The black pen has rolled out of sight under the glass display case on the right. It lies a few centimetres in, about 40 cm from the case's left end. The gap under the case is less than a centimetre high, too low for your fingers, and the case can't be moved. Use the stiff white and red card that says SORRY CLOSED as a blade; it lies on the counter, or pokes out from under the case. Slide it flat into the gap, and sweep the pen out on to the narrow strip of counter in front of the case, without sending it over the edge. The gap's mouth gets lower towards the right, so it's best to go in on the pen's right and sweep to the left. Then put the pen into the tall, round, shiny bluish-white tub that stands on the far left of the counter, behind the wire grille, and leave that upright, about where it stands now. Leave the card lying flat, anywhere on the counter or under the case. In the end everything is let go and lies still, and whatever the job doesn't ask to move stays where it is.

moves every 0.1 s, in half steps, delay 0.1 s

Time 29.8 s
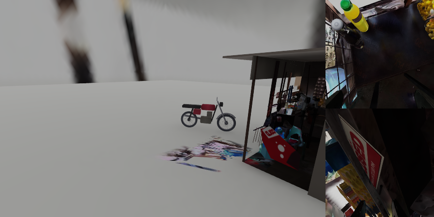C513 R999759999452557567501576436036 L999696999484589543596503529092

R464480526461510480500
R464482526459510481494
R463484525459512481500
R463482528459512481500
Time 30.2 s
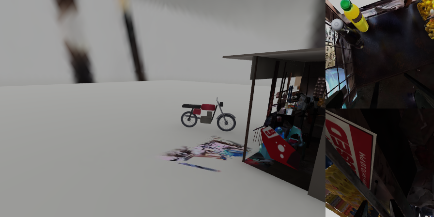C513 R999758999459578547504553415030 L999696999484589543596503529092

R464488526463512484500
R479496527473510486500
R482512522475510490494
R481522516473510493494
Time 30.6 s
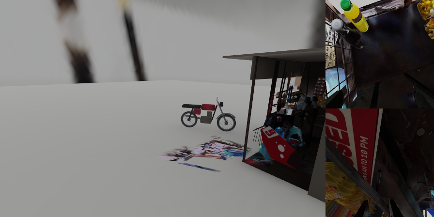C513 R999753999466588533504537407027 L999696999484589543596503529092

R477522516475508494500
R476516520480506493500
R480514518485504494500
R481516516483504496500
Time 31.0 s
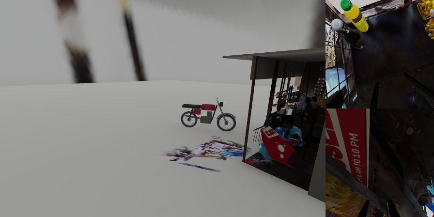C513 R999754999469592523502525403023 L999696999484589543596503529092

R481516516483502496500
R480518518483502496500
R483518517490502498500
R489518516494500498500
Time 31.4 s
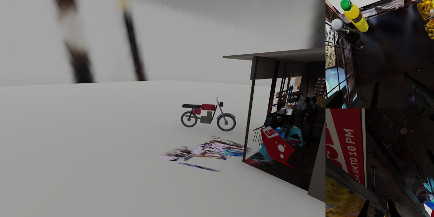C513 R999753999471594516501517402023 L999696999484589543596503529092

R491516513
R491516513
R491518513
R491518513
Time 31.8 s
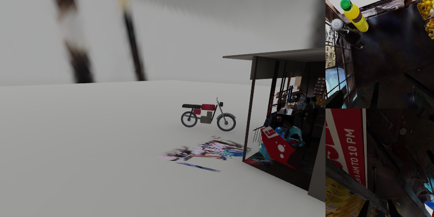C513 R999754999472595515500516401023 L999696999484589543596503529092

R491514509
R494508505
R499500504
hold
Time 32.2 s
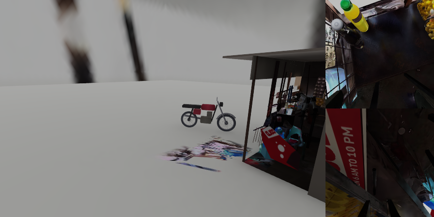C513 R999756999472595514501514401023 L999696999484589543596503529092

hold
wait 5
R499508502500502500500
R495518504
R491534509500508500495
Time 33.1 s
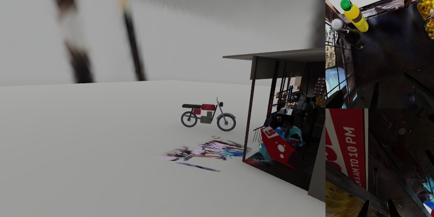C513 R999756999472595514500515401023 L999696999484589543596503529092

R487546508497508500495
R486548495493508503500
R487550491492508501500
R490544490494508501500
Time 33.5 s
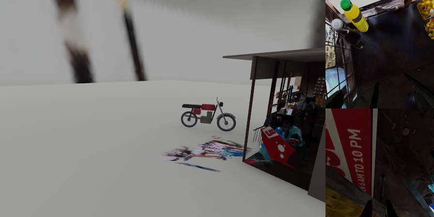C513 R999760999473595517497517401019 L999696999484589543596503529092

R490538490494506501500
R490534486493504503500
R491532489493502503500
R491532489494502501500
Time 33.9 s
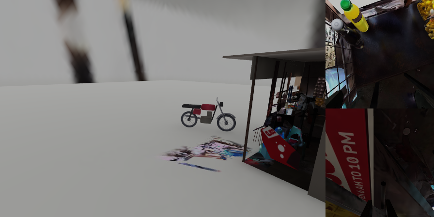C513 R999764999474595517495516401019 L999696999484589543596503529092

R491532489
R489530488
R492530487
R493526485
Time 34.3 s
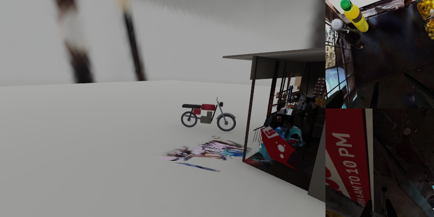C513 R999766999474595517494517402019 L999696999484589543596503529092

R494522484
R496518485
R495516487
R495516487494500501495
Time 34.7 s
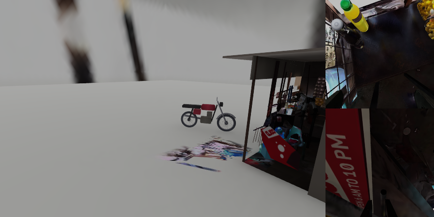C513 R999767999474595517494516401019 L999696999484589543596503529092

R496514488496500502495
R497508493497500500492
R500504497500500500493
R500502497500500500495
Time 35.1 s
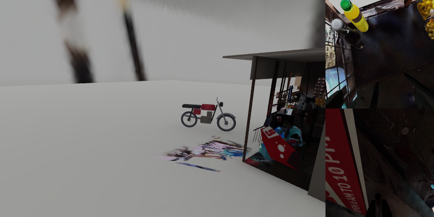C513 R999768999473595515494514401011 L999696999484589543596503529092

R500502497500500500495
R500502497500500500495
R500502497500500500495
R500502497500500500505
R500502497
R500502497
R501502496
R500502497
hold
R500502497
R500502497
R500502497
R500502497
R500502497
R500502497
R500502497
R500502497
R500502497
R504494491
R506484485
R506456475498498503500
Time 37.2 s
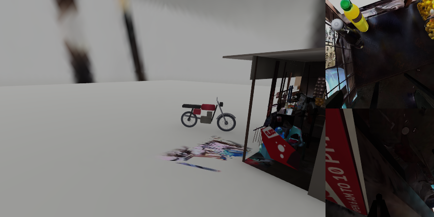C513 R999768999473595516494515401006 L999696999484589543596503529092

R506428467499496504500
R505428482505494503500
R498412486514492508500
R488402475516488511500
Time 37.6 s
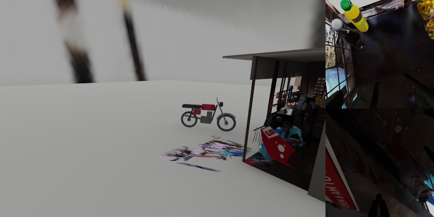C513 R999766999471595509496508400006 L999696999484589543596503529092

R483402469516488516500
R475400466519486518500
R467404460517484521500
R460404452516482523500
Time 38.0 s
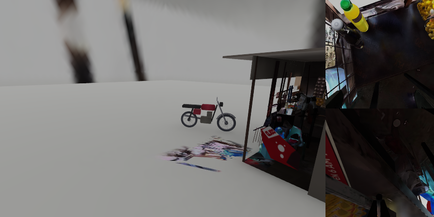C513 R999756999465593508501509400006 L999696999484589543596503529092

R472422473517486517500
R471422472519486518500 L504498498503502500500
R466420461515484520500 L510498497505502496500
R458412451514482525500 L513496495508504496500
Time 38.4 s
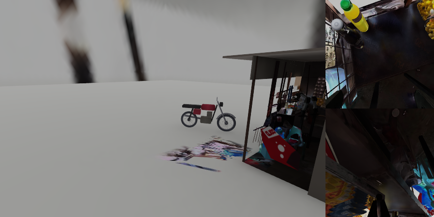C513 R999749999457590506507510401006 L999696999484589543596503529092

R470422474519486518500 L513496495506502495500
R468424473521486519500 L520492492510504492488
R462422461517486521500 L527492492514506490488
R452414450514482525500 L535490488518508488494
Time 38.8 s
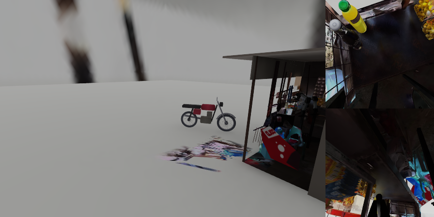C513 R999743999450586505512512401006 L999695999485588545596501528087

R465426470519486518500 L527492490512506489500
R461430472521486519500 L528492488514506488492
R450430463517484521500 L530494492514508488492
R440422453516482526500 L535494488515508486500
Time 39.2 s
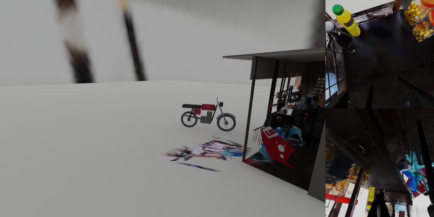C513 R999736999443582503516515402006 L999694999490584553597495525077

R431418456518482527500 L538490488518510485491
R428420457519482528500 L539492486519510484491
R427426458518482527500 L539492486518508485500
R424428459517482529500 L539494486516508484492
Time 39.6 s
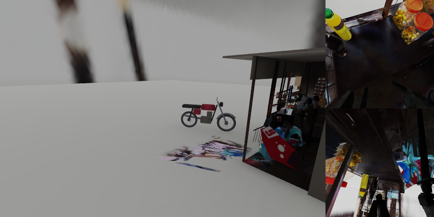C513 R999727999434575497524518405006 L999692999499578562597486519066

R421430459515484528500 L538492488516508484492
R419432458514484529500 L535494488516508484500
R415434460514486529500 L535494488516508484491
R414436462511488530500 L536494486515510486491
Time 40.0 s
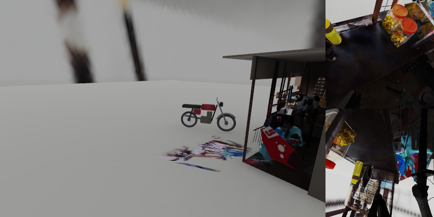C513 R999722999428569493531523408006 L999691999505573569597479514058

R412436462508488530500 L536494486515510486500
R440444475506494523500 L527498490510506490500
R440446475504494525500 L524498490508506489492
R432446472506494526500 L527496492511506488492
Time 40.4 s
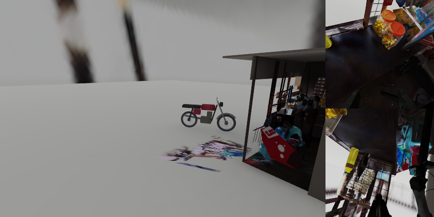C513 R999717999422561487537528411006 L999689999513565575596472507048

R417440461505490528500 L534496490515508486500
R443444467501494523500 L527496490511506488500
R444444465498494523500 L522498489510506490491
R435446467500492524500 L526496491511506488491
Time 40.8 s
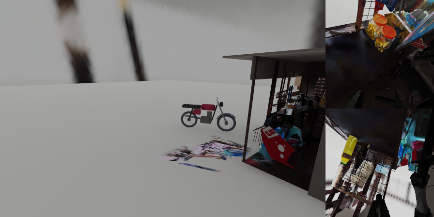C513 R999714999419556484540533414006 L999688999519559578595468502043

R422440458500488527500 L532498489514508488500
R448444463497492522500 L523500492509506491500
R450444463495494521500 L513500492506502492500
R450446467497492522500 L510498497505500493500
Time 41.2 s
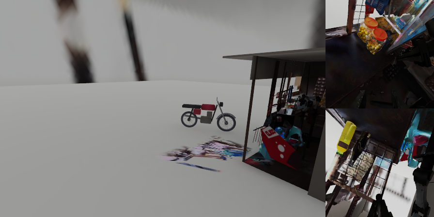C513 R999712999416550480542538418006 L999687999525552581593462495034

R447446460497490522500 L511502498503502495500
R458450463493492520500 L510500497
R467452467496494517500 L505500496505500496500
R482456473495496514500
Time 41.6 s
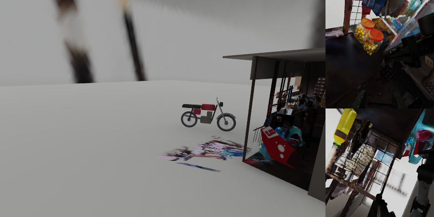C513 R999709999413544477542542420006 L999686999528549582591460493034

R486458475496494512500
R487458476498494513500
R484456477502492514500
R486458478501494513500
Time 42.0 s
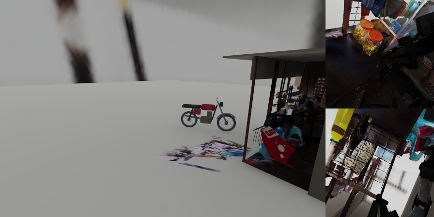C513 R999708999412541475543541419006 L999686999529548583591459492034

R488460479502494514500
R488460479501494513500
R491462479501494513500
R495462482501494513500
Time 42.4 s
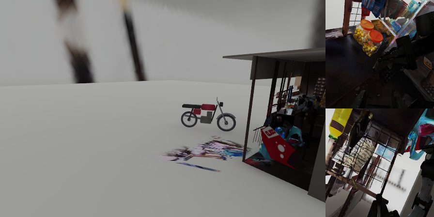C513 R999707999412540474543542420006 L999686999528548583591459493034

R500464483502494511500
R501464484502494511500
R503464485503494510500
R503464485503496510500
R503464485503496510500
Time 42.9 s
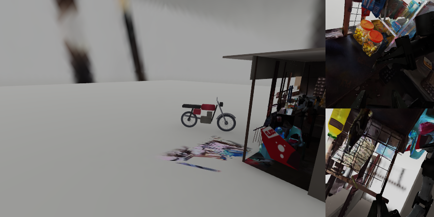C513 R999706999412539473543542420006 L999686999528548583591459493034

R502466487503496510500
R501474491504496508500
R500484497
R500490500
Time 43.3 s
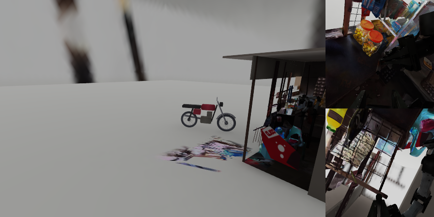C513 R999703999411536472543544421006 L999686999528548583591459493034

R499492502
R499492502
R499492502
R499494502
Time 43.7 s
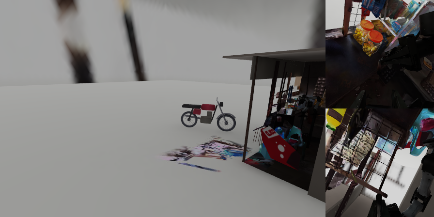C513 R999703999411535472543544421006 L999686999528548583591459493034

hold
hold
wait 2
L504504508500500500495
L506508516500500500495
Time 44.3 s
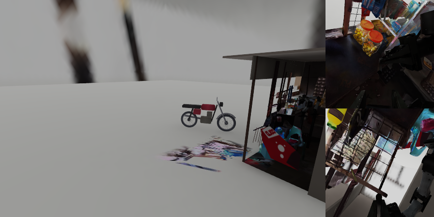C513 R999702999411535472543545422006 L999686999528548583591459493034

L509518529499500502492
L511524537496500502494
L510528539493500503500
L506524526
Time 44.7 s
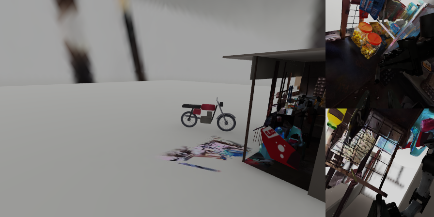C513 R999702999411535472543545422006 L999687999529546584591458492025

L505518521
L505512518
L506514519
L506516519
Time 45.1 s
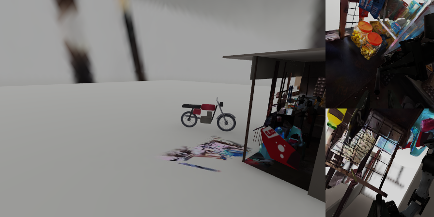C513 R999702999411535472543545422006 L999689999529547584591459492025

L505516518
L504514515
L504514515
L503510510
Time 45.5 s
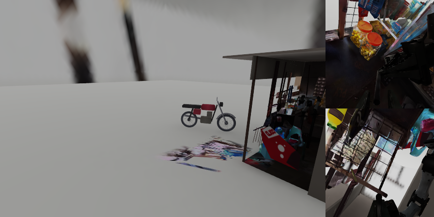C513 R999702999411535472543545422006 L999691999529547583591459492025

L503508507
L499506504
L499506504
L499506504499500502495
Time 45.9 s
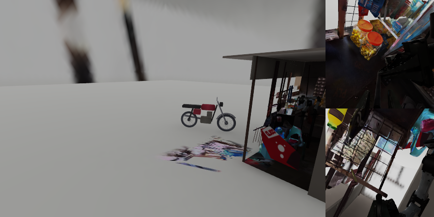C513 R999702999411535472543545422006 L999692999528548583591459493025

L500506503499500502495
L500504503499500502490
L499502502500500500490
L499502502500500500492
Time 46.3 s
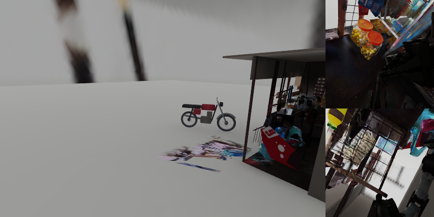C513 R999702999411535472543545422006 L999693999528549583591459493014

L500500500500500500494
L500498500500500500495
L500498500500500500495
L500498500500500500495
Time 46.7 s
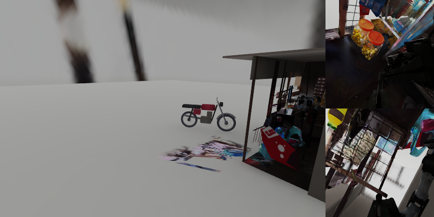C513 R999702999411535472543545422006 L999693999528549583591460494006

L500498500500500500495
L500498500500500500505
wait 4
R500500500498500499524
R500500500498500499524
R500500500500500500514
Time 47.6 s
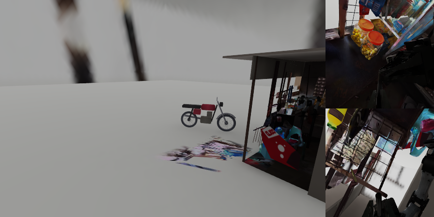C513 R999702999411535472543545422022 L999693999528549583591459493006

L501496498
hold
L500496500
R511502505 L498496499
R523502509 L500496500
R548500519 L484482491504498505500
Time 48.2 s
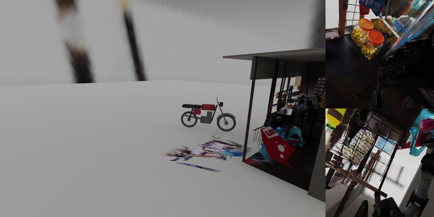C513 R999702999411536471543544421030 L999693999528549582591460494006

R569496531504500505500 L464468485506494509500
R565494536509498509500 L444448478511490512500
R554496535514494512500 L434434476514488515500
R547496531515494513500 L431430473513488516500
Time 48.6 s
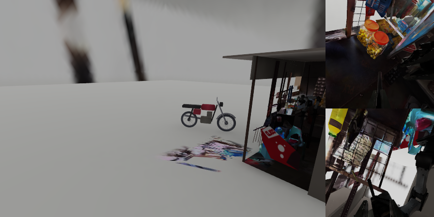C513 R999702999412538471543537418030 L999690999522551583593464497006

R532498527517494514500 L449448482510494514500
R523498523515496513500 L451452483510494514500
R518498520512496511500 L449452479509494516500
R521498519506498509500 L440442475512492518500
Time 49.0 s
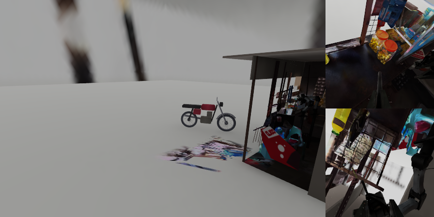C513 R999702999412537471544542421030 L999682999512549587596471503006

R515500520504500508500 L458452480511498515500
R509502519504500508500 L459454479509498516500
R504502515503502507500 L453454477507498517500
R502500511 L444444475509496519500
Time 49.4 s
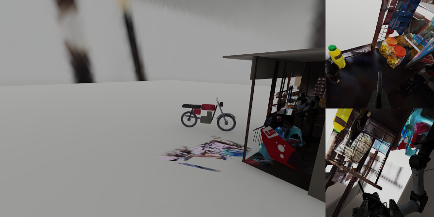C513 R999701999412537471545545423030 L999674999502546589597478509006

R502502511497502505500 L464458485507502515500
R502502511495502504500 L468460487507504515500
R501502508 L460460484504502515500
R501500506 L448450480507498517500
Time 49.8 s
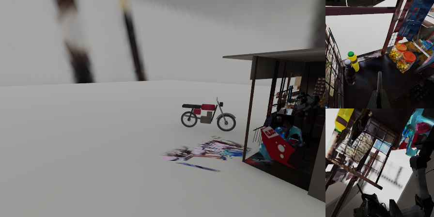C513 R999702999411536471544546423030 L999666999492543590598485515006

L469458488507506515500
L471460489506508516500
L462458488506506516500
L447450485508502520500
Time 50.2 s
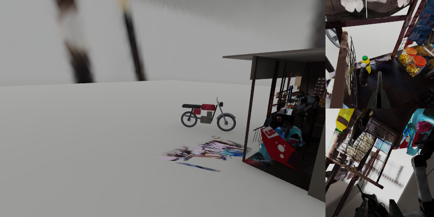C513 R999701999411535471543546422030 L999659999483540590597492522006

L466462493507506515500
L465468495506508516500
L453470494505506518500
L434468490503502520500
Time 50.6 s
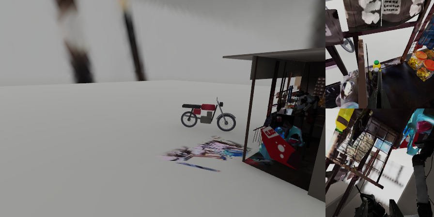C513 R999701999411535471543545422030 L999654999477537590597498525006

L455478495502504514500
L452492496498504513500
L444500490496502512500
L442502489496502512500
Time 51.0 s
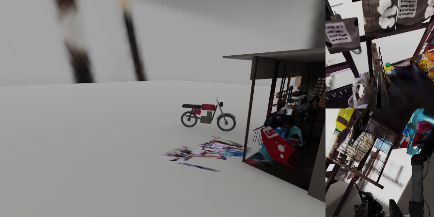C513 R999701999411535471543545422030 L999651999472536589596505528006

L458526487494506508500
L468554487489510502500
L473566486487510498500
L478576487486512495500
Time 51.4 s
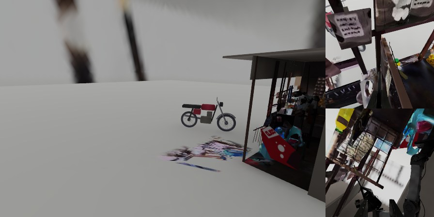C513 R999701999411535471543545422030 L999655999470540587595509529006

L478586487484512491500
L479592485482512490500
L482570490489510495500
L484572489489510495500
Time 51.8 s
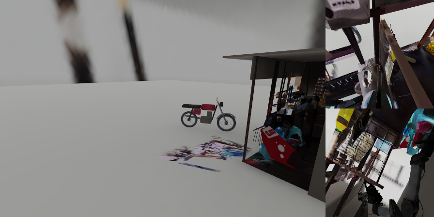C513 R999701999411535471543545422030 L999669999476550583597507524006

L484580484487510491500
L481592482482510487500
L481574485487508491500
L483576483486506492500
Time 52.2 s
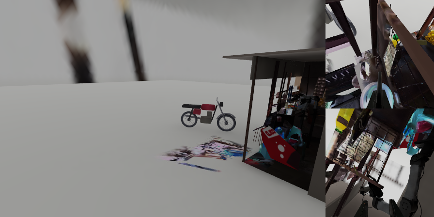C513 R999701999411535471543545422030 L999680999483557580598504519006

L487574484487506491500
L487576484485506490500
L486570485488506489500
L490560486490504490500
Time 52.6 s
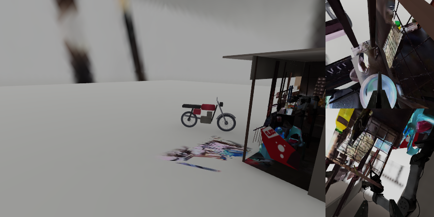C513 R999701999411535471543545422030 L999689999487563577599502516006

L492550487493502493500
L494542491495502494500
L493538493496502492500
L493534493496502492500
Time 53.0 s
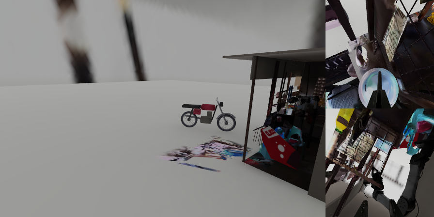C513 R999701999411535471543545422030 L999696999490567573599500513006

L493534493497500493500
L495534494497500493500
L495534494497500493500
L496526495499500494500
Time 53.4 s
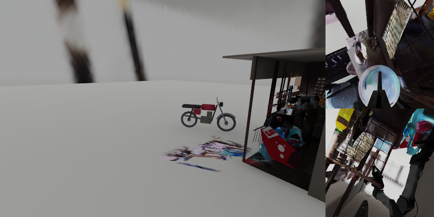C513 R999701999411535471543545422030 L999699999492569571599499512006

L496522495500500493500
L497518498502498494500
L497516498502498494500
L498514499502498494500
